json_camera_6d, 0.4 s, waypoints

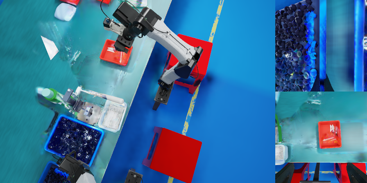R -76 -239 888, -43 8 90, 35 -91 25, 92. L -324 432 988, -42 43 80, 39 -71 59, 8. Camera 1251, 0 -26 -97
{"right": {"position": [-0.076, -0.239, 0.888], "rotation": [-0.834, -0.417, -0.362, 0.346, -0.905, 0.246], "gripper": 0.092}, "left": {"position": [-0.324, 0.432, 0.988], "rotation": [-0.819, -0.558, -0.134, 0.386, -0.708, 0.591], "gripper": 0.008}}

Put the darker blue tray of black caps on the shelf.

{"right": {"position": [-0.076, -0.239, 0.888], "rotation": [-0.833, -0.417, -0.362, 0.346, -0.905, 0.246], "gripper": 0.092}, "left": {"position": [-0.343, 0.423, 0.959], "rotation": [-0.794, -0.566, -0.224, 0.326, -0.706, 0.629], "gripper": 0.000}}
